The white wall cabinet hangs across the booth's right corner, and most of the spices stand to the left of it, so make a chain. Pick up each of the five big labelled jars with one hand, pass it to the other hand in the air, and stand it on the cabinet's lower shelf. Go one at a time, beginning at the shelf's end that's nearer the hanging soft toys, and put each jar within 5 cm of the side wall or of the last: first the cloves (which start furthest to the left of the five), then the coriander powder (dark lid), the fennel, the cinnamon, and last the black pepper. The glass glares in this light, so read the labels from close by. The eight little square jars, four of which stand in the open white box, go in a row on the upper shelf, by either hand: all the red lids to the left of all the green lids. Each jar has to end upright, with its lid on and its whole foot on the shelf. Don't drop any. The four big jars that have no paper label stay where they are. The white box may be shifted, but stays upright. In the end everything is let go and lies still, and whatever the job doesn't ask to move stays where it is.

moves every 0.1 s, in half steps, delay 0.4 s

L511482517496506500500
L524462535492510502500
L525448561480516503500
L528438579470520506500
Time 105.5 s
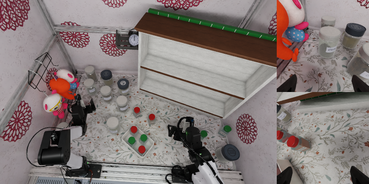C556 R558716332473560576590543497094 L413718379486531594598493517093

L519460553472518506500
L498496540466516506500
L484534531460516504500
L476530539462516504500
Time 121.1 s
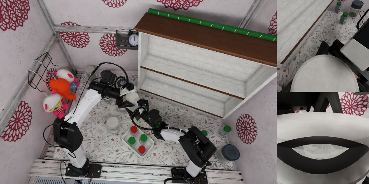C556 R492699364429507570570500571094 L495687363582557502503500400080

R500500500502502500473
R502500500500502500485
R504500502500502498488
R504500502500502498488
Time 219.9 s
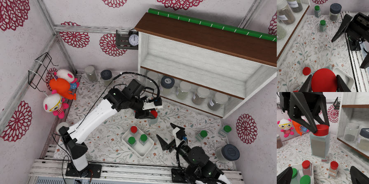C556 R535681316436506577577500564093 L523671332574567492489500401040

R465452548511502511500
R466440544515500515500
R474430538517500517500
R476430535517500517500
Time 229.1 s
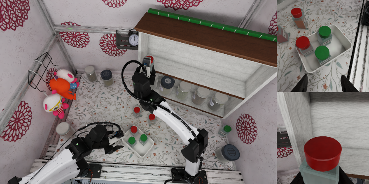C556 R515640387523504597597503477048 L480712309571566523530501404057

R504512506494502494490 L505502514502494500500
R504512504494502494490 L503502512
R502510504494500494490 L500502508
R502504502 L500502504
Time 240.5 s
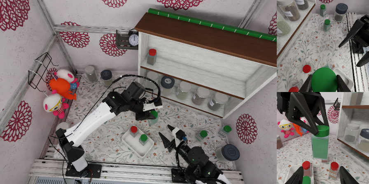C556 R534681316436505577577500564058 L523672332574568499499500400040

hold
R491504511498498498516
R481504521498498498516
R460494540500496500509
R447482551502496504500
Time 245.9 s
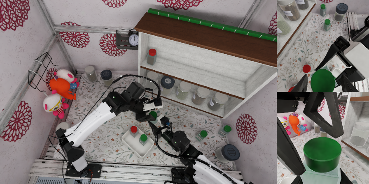C556 R520685332436509576577500564046 L523672332573568500499500400057

R578486504498528498490 L430460474500500498500
R593494509494534494490 L432490474496498500500
R597504513490536493490 L435514478494494502500
R595506511487534491490 L433530482494490502500
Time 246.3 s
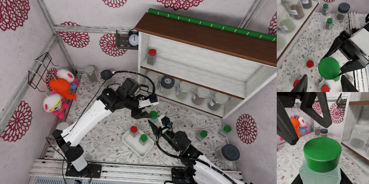C556 R522681332437504577577501563046 L515665335573568503502502400057

R593506509485532491490 L435532484498486500500
R588508505483530491490 L439528487504484498500
R584506503483528491490 L447522491506484496500
R582504501485528491490 L456524496508482496500
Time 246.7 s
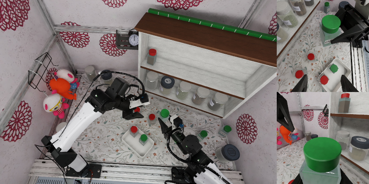C556 R539673332452498588588501548046 L503669332571570504507499400057

R580502502486528493490 L458532498506480496500
R556512499486518493490 L470522502504484496500
R554506501484518495490 L472522502504482496500
R558502501484520495490 L474526503504482494500
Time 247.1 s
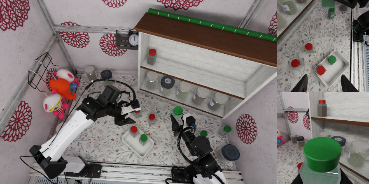C556 R553668333467499595595501533046 L495674329571570508512500401057

R572490502486526495490 L468544498502480496500
R550502503486518497490 L474526501502482496500
R546502505484516497490 L482522503504482496500
R550500505482518497490 L484526503506482494500
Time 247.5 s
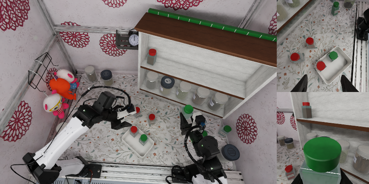C556 R564665333481501598598501519046 L491681327570570513518501402057

R564486504484524497490 L480544497504482496500
R550490503488518497490 L484532497504484496500
R548494505488518499490 L490528503504484494500
R555496511486520499490 L492530504506482494500
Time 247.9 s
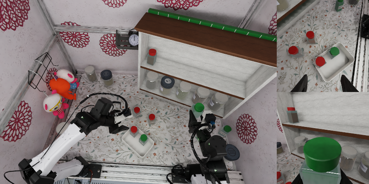C556 R576658332496501600600502504046 L486690325569570519526500403057

R571486514486526501490 L490544501504482494500
R555492513488520501490 L492530502504484496500
R553492513490518501490 L496528508504482494500
R559490515490520501490 L499528512506482494500
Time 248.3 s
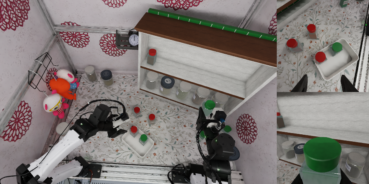C556 R584652332508501600600501492046 L484697324568570523531501405057

R573478518492526500490 L499542510504480494500
R561484517492524500490 L499532512504482494500
R561488521494524500490 L507518518506486494500
R569486522494528500490 L513508523508488492500
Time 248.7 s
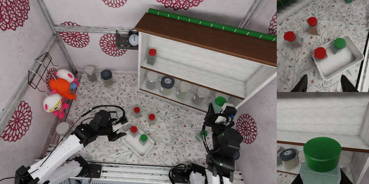C556 R594646333520501598598501480045 L483705323567569527537501407057

R579480524496532500490 L517506523506490492500
R575480522496532498490 L515512521502490494500
R553488511498524498490 L509508518502490496500
R543494510498518498490 L505500512502492496500
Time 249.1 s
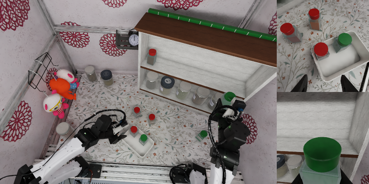C556 R603642337531503595595502469045 L483711324566569531542501409057

R539498512498514498490 L502496508502494496500
R539498514498514498490 L500496506
R533496514498512498490 L500498504
R529500512498510498490
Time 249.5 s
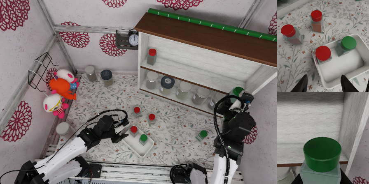C556 R611640341541505591591502458045 L485713326566568533544501410057

R527500511498510498490
R527502511498510498490
R527498509498510498490
R524496507498510498490
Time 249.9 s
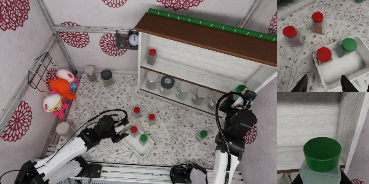C556 R615640344544505590590502456045 L485713326566567534545501411057

R520496503498508498490
R516500499498508498490
R514502497498506498490
R514502497498506498490
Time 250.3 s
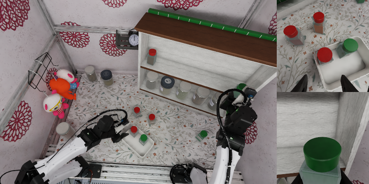C556 R617640346545506589589501454045 L485713326566567534546501411057

R514502497498506500490
R510504499
R506502500
R504504500
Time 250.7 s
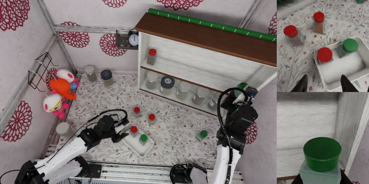C556 R618640346546506588588501453045 L485713326566567534546501411057

hold
hold
hold
R507516520496498500490 L508508504
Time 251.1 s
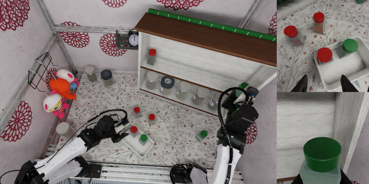C556 R619640346548506587588501452045 L485713326566567535546501411057

R516530539494496502490 L519516509
R528530563498496500490 L531530516
R532520570 L537540522
R528508567506494498490 L537536524
R514490543508494496490 L529518522
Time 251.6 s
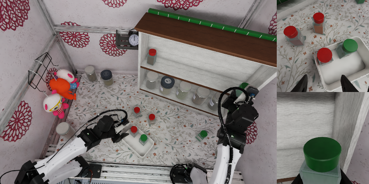C556 R620641348548507587587501451045 L486713326566566534545501411057

R510484533510496495487 L530508526506498494500
R506488530508496496487 L530506526506498494500
R508494532506496498487 L531510524
R506498530504494498490 L529510520
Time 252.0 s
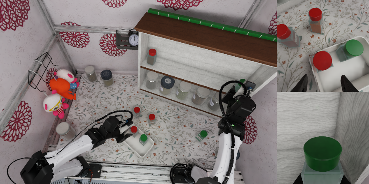C556 R627647358549510587587500451042 L491720328565568533544500410057

R501494520506494498490 L523502519
R499496514504496498490 L517500517
R499500510 L515500515
R501504510 L515504513
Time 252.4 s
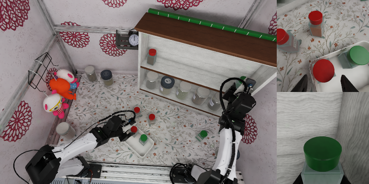C556 R629647363549509587587500451042 L494722330566567533544501410057

R501506510502498500490 L513512509500498500500
R502508508 L511514509
R500508508 L506512508
R498508506 L504508506
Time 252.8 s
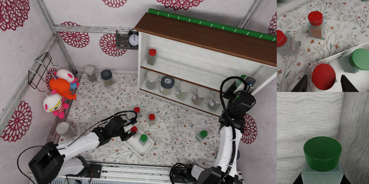C556 R630647364549507587587500451042 L496723332567566534544501410057

R496508506 L502504506
R496508504 L502506504
R496510504 L502506504
R496510504 L502506504
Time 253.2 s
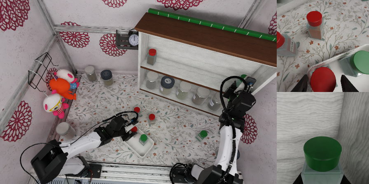C556 R630647364549507587587500451042 L497724332567566534544501410057

R496510504 L502506504
R498512504
R498512504
R498510504 L502496502
R498506502 L502496502
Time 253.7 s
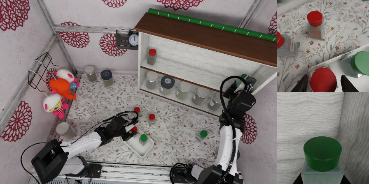C556 R630647364549506587587500451042 L497725332566567534545501411057

R498506502 L502496502
R498506502 L502496502
R498506500 L502496502
R498506502 L502496502
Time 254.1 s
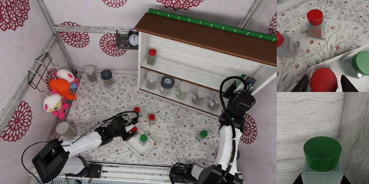C556 R630647365549506587587500451042 L497726332566567534545501411057

R500506500 L502496502
R498506500 L502496502
R498506500 L502496502
R500506500
R500506500
R498506500
R498506500
R500506500
R500506500498500500514 L498500500498500500470
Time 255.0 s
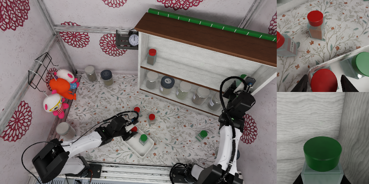C556 R630647365549506587587500451042 L498725332567566534545501411057

R500506500498500500513 L498500500498500500470
R500504500498500500510 L498502498498500500484
L500502498500500500488
L500502498498500500488
L498502498498500500488
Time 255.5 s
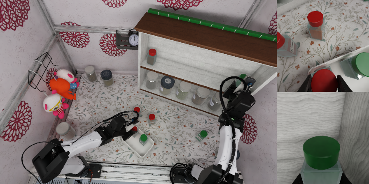C556 R630648365548506588588500452054 L498725333567566534545501411040

R489496481
R478496463498502502500
R462494438 L498490494
R456490422 L494478492498500502490
R467494442 L494480492
R461502450498498500500 L496468494
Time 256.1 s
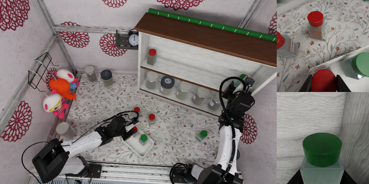C556 R629649364548508587588500452054 L498725333567566534545501411040

R455516454496492502500 L500460498
R451522453494488504500 L502452502
R439514447494482502500 L502450504506500496490
R431510448494476502500 L500452502504500496490
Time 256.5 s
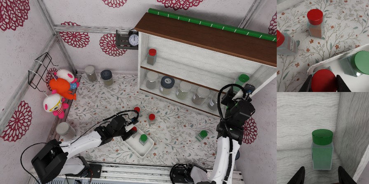C556 R622645353547505588588500453054 L496725331565569533545500411040

R425520448492472502500 L500454502
R442524465492478504500 L500462500
R438528471490474503500 L502460500504502496490
R430526470490470503500 L502458500504502496490
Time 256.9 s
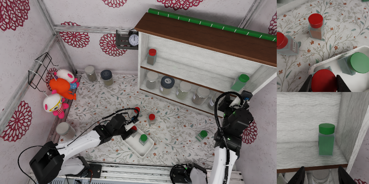C556 R614646344542506591591500458054 L497720332565569533545500411040

R420534466488466503500 L502452500506502496490
R439524475492474500500 L502456500506502494490
R433524478492470500500 L502448500506502494490
R427530478492466500500 L502442500504502496490
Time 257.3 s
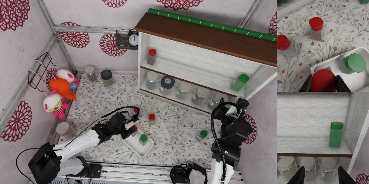C556 R604646337530507595595501470054 L497717332564570532545499411040

R420530474492464500500 L504438500504502494490
R414530469496462500500 L506428504504506494490
R412532469496460500500 L504428506500510496490
R420536472496464498500 L506430508500512496490
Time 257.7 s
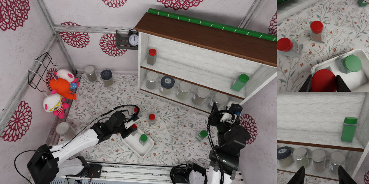C556 R594649332516509598599501484054 L497712332564569532545500411040

R422540472496464498500 L512430507500518498490
R422546470498466498500 L520438501498524502490
R432544472498472498500 L520446499498526502490
R432540470502472500500 L530444490500530500490
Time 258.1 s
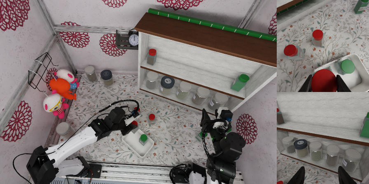C556 R581652328497509600600501503054 L498700334567567533545499411040

R440536471506474500500 L537448480500532500490
R445536475508476502500 L543450476500534500490
R447534477508478504500 L547454475502534500490
R447530479510480505500 L547458473502534500490
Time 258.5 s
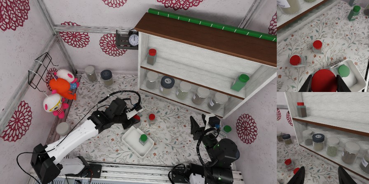C556 R567659323475510596597500525054 L502690336569567526537499407040

R449532479510482507500 L547462473502534500490
R475516489508496508500 L535472478500526500490
R480514499508500508500 L533474478500526500490
R476510503511500509500 L533474478500526500490
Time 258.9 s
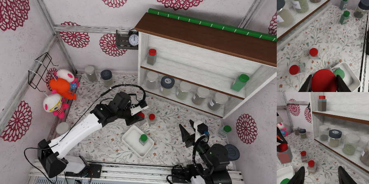C556 R554668317455510589589500546054 L509682336572567518525499403040

R464518500509492510500 L537470480500526498490
R468512498509494510500 L533472478502524498490
R488494503511502511500 L521482479500520498490
R490488509511502511500 L515486481500518498490
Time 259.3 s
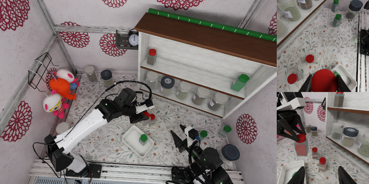C556 R546675315444510582583500556054 L515678335573568510515499401040

R489486511509502510500 L513486485500516498490
R485490511507500510500 L515484487502514498490
R483492511504500508500 L515484487502514498490
R485496511504500506500 L513486487502514498490
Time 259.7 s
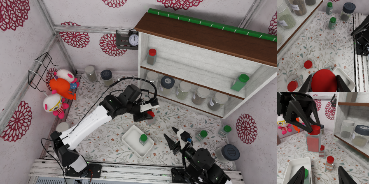C556 R539680313438509578578500562054 L520675334574568505508499400040

R487494511504500506500 L513488487502512498490
R486494509504500506500 L511490489502512496490
R484496509502498506500 L511488487502512496490
R486496507502498506500 L511488489502512496490
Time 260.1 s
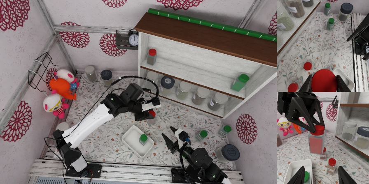C556 R537681315437508577577500563054 L522673334573568504505500400040

R492492506502500506500 L509490489502510496490
R496490502504500506500 L507492490500510496490
R498488502504500506500 L505494488500510498490
R498490502 L505494490500510496490
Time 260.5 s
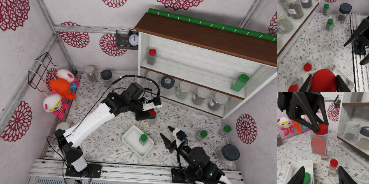C556 R535682316436508577577500564054 L523672334574568503504500400040

R498492502 L505494490502508496490
R498494502 L504496492502508496490
R500496500 L504496494
L502498496
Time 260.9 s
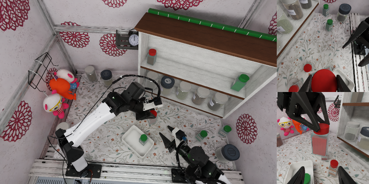C556 R535682316436507577577500564054 L523672333574568502503500400040

hold
hold
hold
hold
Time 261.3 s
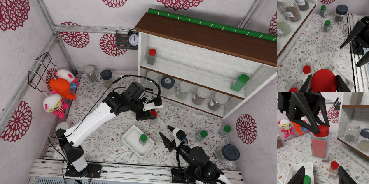C556 R535681316436505577577500564054 L523671332574567499499500400040

hold
hold
hold
L498496500
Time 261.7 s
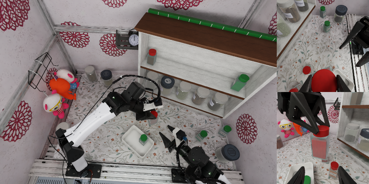C556 R535681316436505577577500564054 L524671332575566499499500400040

L498496500
R495504514500502500520 L498496500
R488506529498504500520 L498496500
R469510548498502498511 L498496500
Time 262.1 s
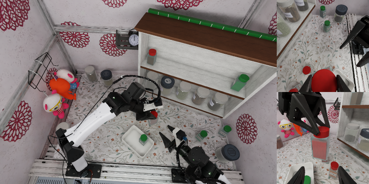C556 R535681316436505577577500564054 L524672332575567499499500400040

R453510561 L498496500
R461498548 L498496500
R459462546513498511500 L500496500
R459424548519498519500 L500496500
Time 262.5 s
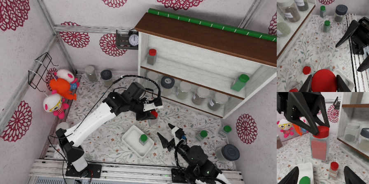C556 R533683319437508577578500563073 L524672332575567499499500400040

R462434540517498515500
R474448528515498511500
R489460511513498511500
R492466504511498509500
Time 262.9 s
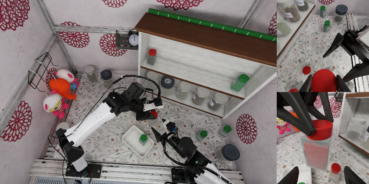C556 R526686328437511577578500563073 L524672332575567499499500400040

R492482506506500506500
R494492506504500502500
R492500506
R494502504502500500500
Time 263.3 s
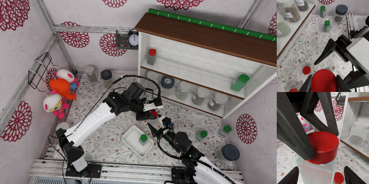C556 R522684331436507577577501564073 L524672332575567499499500400040

R496500502
hold
hold
hold
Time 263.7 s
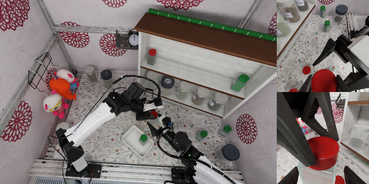C556 R521684332436507577577501564073 L524672332575567499499500400040

hold
hold
hold
hold
